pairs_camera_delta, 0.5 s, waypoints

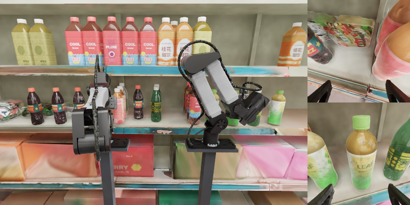R 428 40 858, 24 -9 97, 97 9 -23, 86. L -262 21 886, -22 29 93, 97 -2 24, 86. Camera 391, 0 -96 -28

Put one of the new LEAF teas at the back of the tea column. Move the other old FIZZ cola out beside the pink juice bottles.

R: position x=+4 y=-4 z=-2 rotation rx=+0.9 ry=+0.3 rz=-0.6 | L: position x=+167 y=-29 z=+35 rotation rx=+19.3 ry=+13.2 rz=-1.6 grip=+1
